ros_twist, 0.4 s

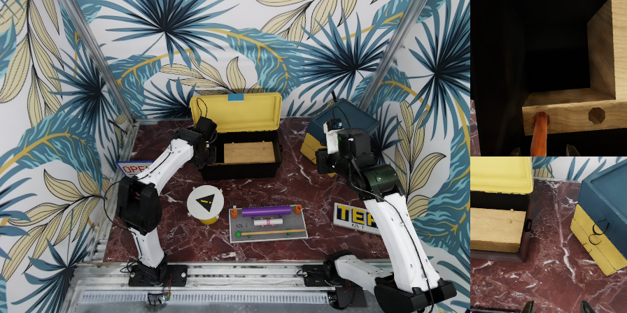R 292 -242 339, 75 11 -65, 14 -99 0, 31. L 397 150 151, 34 -2 -94, -3 -100 1, 29. Camera -146 11 974, 56 2 -83, 0 -100 -2

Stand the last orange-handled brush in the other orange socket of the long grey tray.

right_twist: {linear: {x: 0.000, y: 0.000, z: 0.000}, angular: {x: 0.00, y: 0.00, z: 0.00}}
right_gripper: {position: 0.032}
left_twist: {linear: {x: 0.000, y: 0.000, z: -0.001}, angular: {x: 0.00, y: 0.00, z: 0.00}}
left_gripper: {position: 0.030}
